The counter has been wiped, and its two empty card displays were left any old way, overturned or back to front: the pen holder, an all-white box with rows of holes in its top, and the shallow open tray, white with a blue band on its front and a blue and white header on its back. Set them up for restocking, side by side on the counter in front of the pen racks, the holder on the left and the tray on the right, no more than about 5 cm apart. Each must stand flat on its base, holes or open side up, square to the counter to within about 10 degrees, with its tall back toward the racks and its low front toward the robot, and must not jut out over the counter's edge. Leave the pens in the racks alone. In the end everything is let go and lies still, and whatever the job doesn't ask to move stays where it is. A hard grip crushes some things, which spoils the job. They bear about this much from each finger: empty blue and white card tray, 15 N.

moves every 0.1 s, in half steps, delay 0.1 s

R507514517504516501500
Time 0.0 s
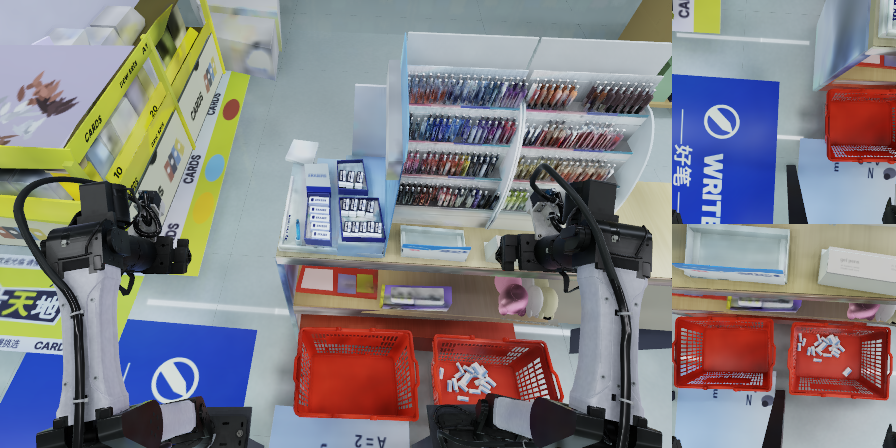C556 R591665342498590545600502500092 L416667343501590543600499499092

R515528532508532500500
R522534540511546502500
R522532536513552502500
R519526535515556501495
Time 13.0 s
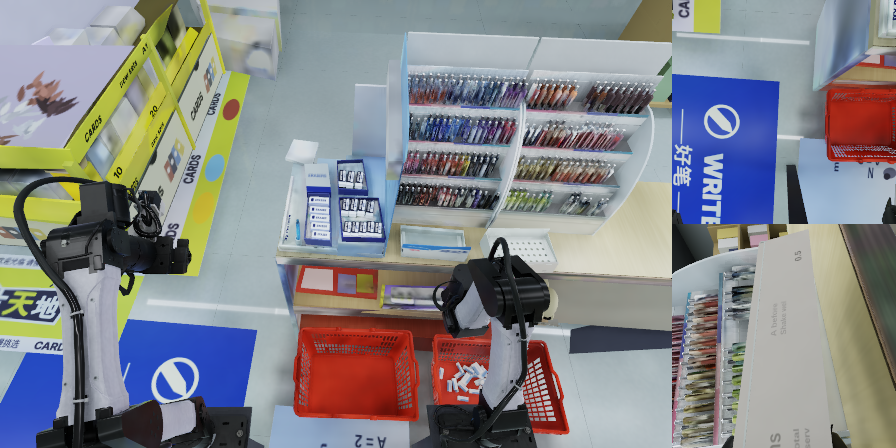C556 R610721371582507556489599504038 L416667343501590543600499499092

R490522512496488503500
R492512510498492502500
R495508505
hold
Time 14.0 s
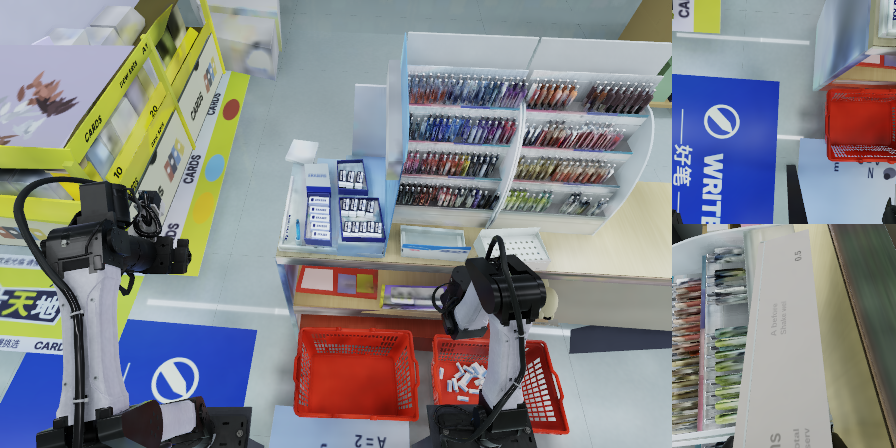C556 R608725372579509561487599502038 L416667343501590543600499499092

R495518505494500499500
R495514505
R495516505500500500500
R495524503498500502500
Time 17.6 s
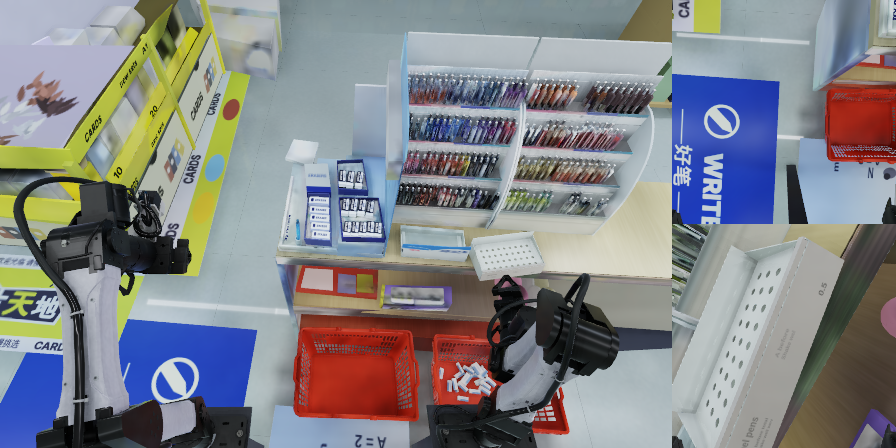C556 R613729354532534589546576454090 L416667343501590543600499499092

R498490498490454453500
R499486506494454450500
R500486512496456448500
R503490514496458448500
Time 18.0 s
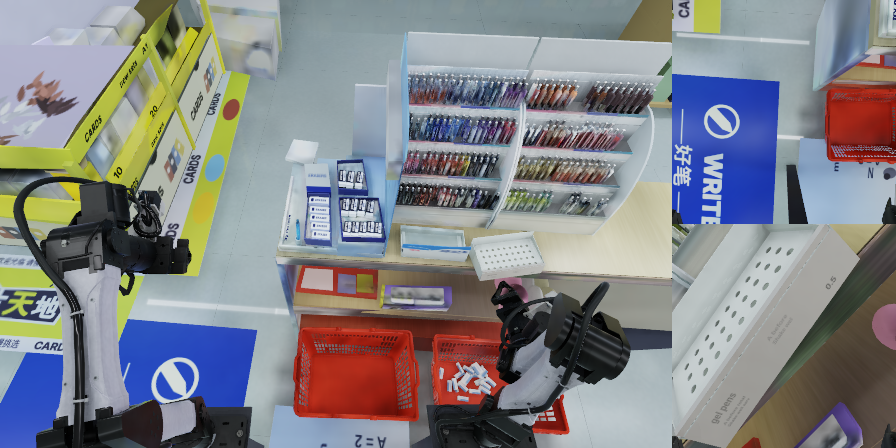C556 R613731352520537591567562460090 L416667343501590543600499499092

R505494513496460448500
R505500513494462448500
R505504515491464447500
R506504517491466447500
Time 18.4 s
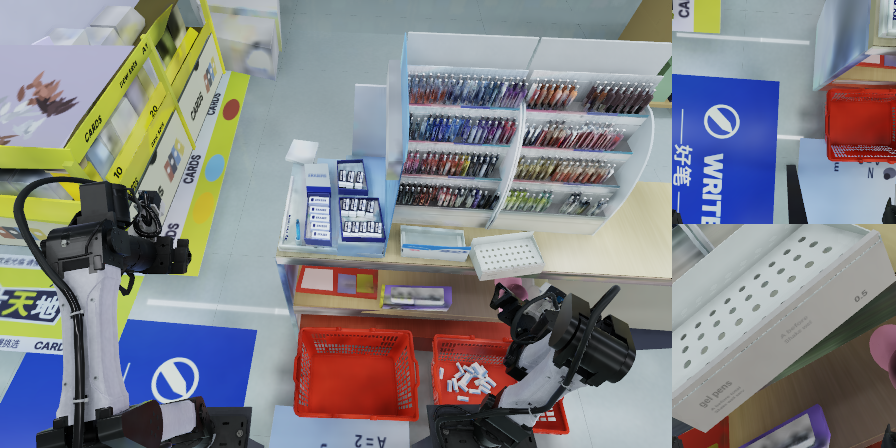C556 R614732353511538592585545471090 L416667343501590543600499499092

R510500518493470446500
R510498518494472448500
R511496516495478456500
R510492518496480458500
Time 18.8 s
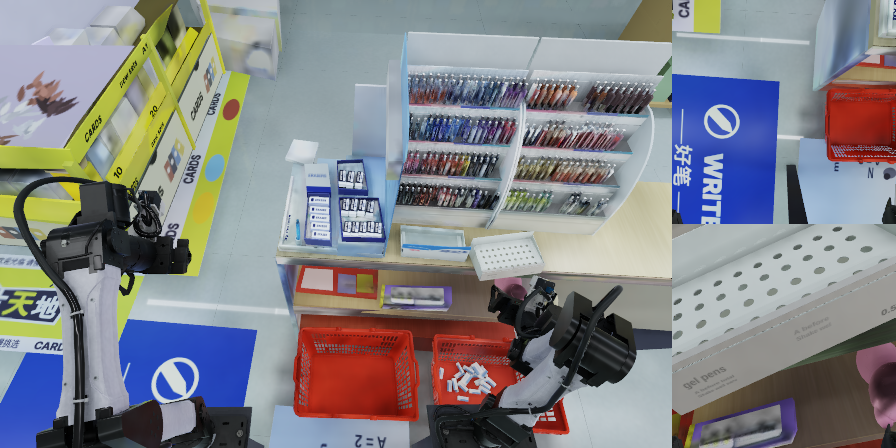C556 R614735355506543590595524482090 L416667343501590543600499499092

R510490520497480456500
R512486520498484460500
R511482516500488469500
R511482512502494479500
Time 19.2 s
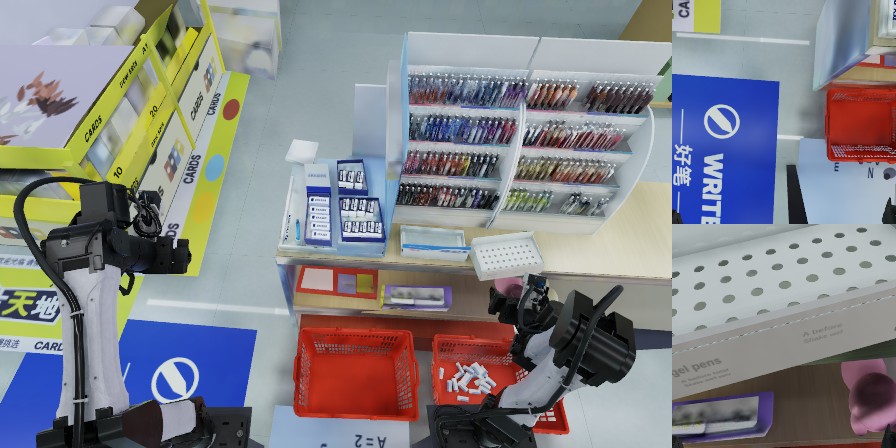C556 R614737357505546589599509490090 L416667343501590543600499499092

R513476512507498482500
R513474514507500486500
R513476512506500489500
R510478510506500491500
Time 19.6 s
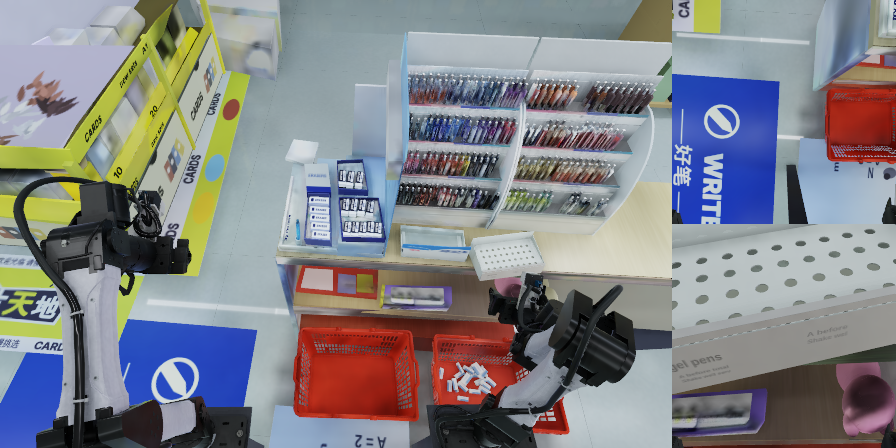C556 R615736357505546589600504492090 L416667343501590543600499499092

R507486507503500493500
R502496502
hold
hold
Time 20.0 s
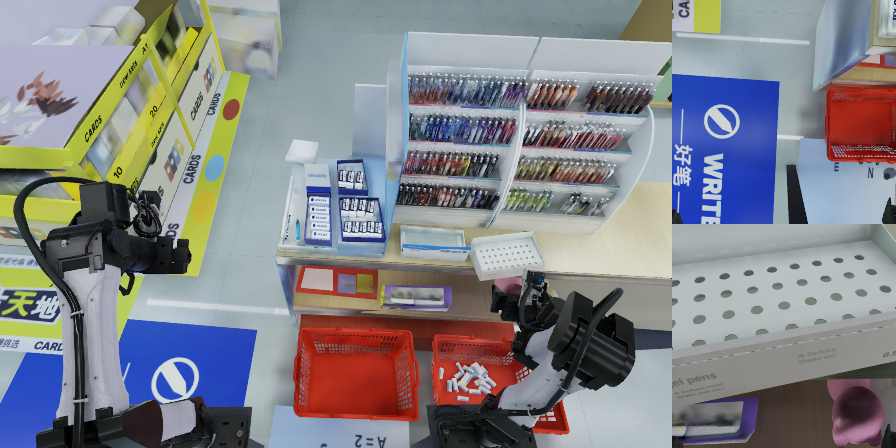C556 R616734358507544589600501492090 L416667343501590543600499499092

hold
hold
hold
hold
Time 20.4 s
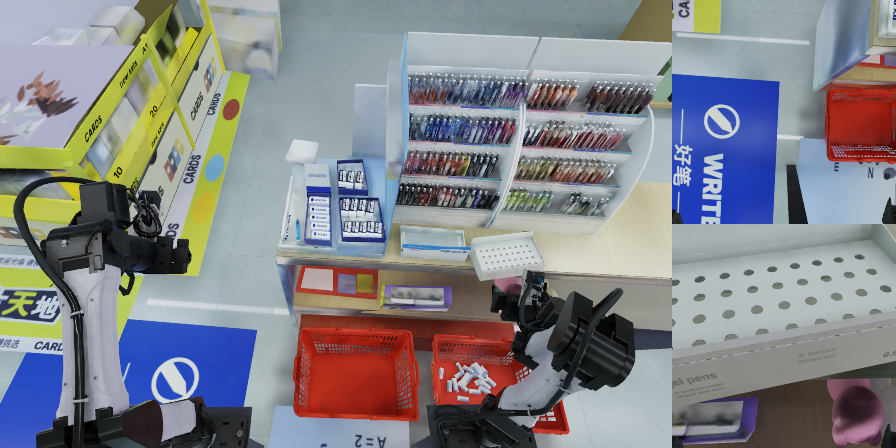C556 R616734358507544589600501492090 L416667343501590543600499499092

R501500514502498502500
R502500528502496502500
R499504537
R495514536497496505500
R492522532493498507500
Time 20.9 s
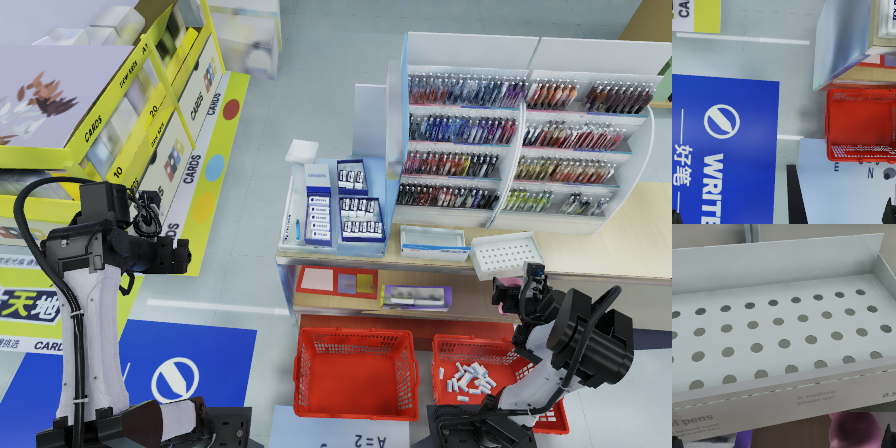C556 R617731364505541591600498495090 L416667343501590543600499499092

R493522534493502507500
R493522534495504507500
R495524534493504507500
R498524529494506509500
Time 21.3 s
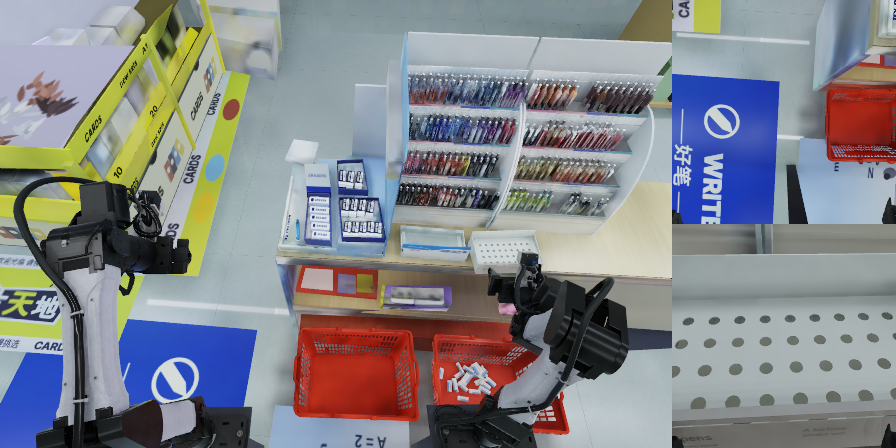C556 R615731370503541591600498497090 L416667343501590543600499499092

R497522527495506507500
R498524521495506507500
R498526511493504507500
R502524508493504507500
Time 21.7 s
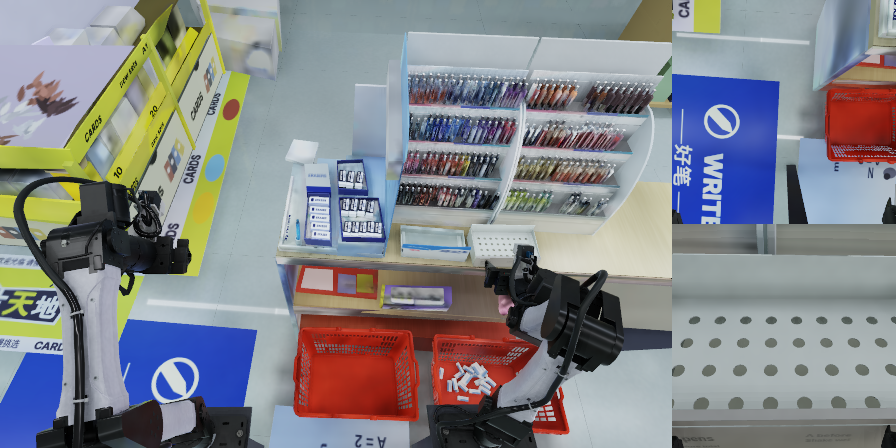C556 R614731375504541591600498497090 L416667343501590543600499499092

R500524508493504507500
R497524513495504507500
R497524513495504507500
R498526511493504507500
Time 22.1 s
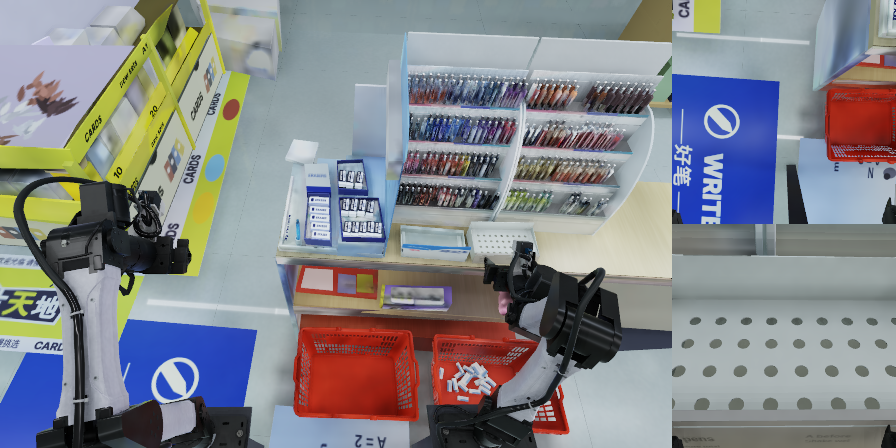C556 R614731378504541591600498496090 L416667343501590543600499499092

R501524504495504507500
R500524500495504507500
R499526496493504507500
R499524496495502507500
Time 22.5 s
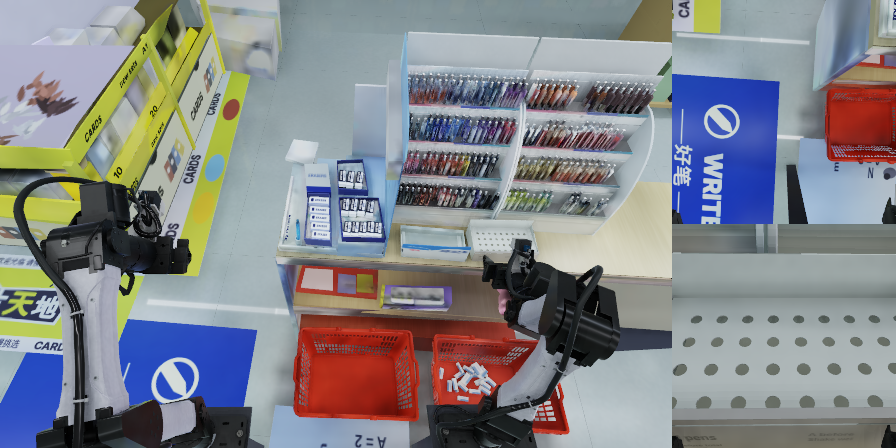C556 R614731379504542591600499496090 L416667343501590543600499499092

R501524496495502507500
R501524496495502507500
R502518498497502505500
R504508499
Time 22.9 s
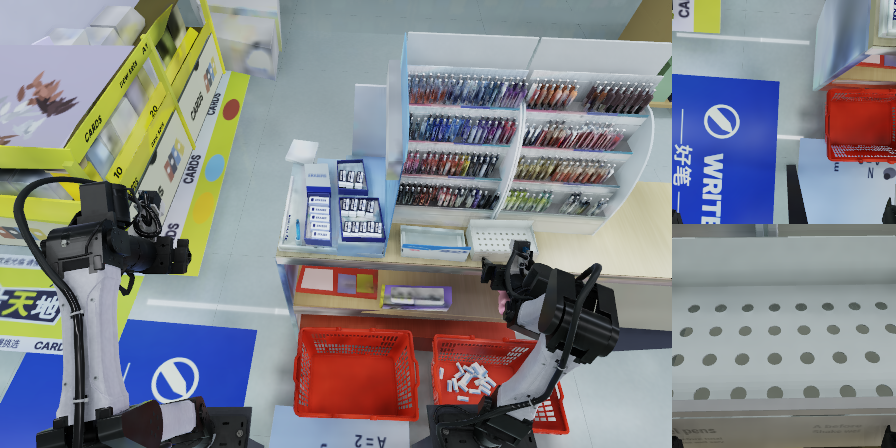C556 R613734379504544590600501496090 L416667343501590543600499499092

R504502499
hold
hold
hold
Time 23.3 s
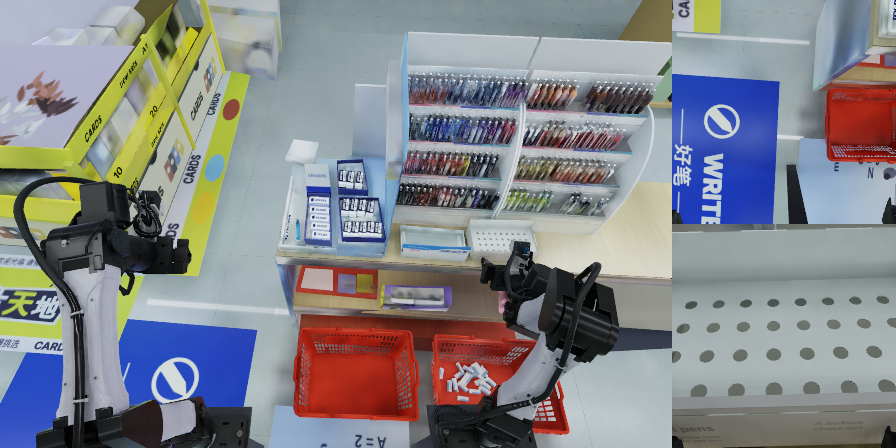C556 R613734379504544590600501495090 L416667343501590543600499499092

hold
R491482487500488488495
R480462473501476475495
R469440468503464467495
R462424465506456460495
R455430470504452458495
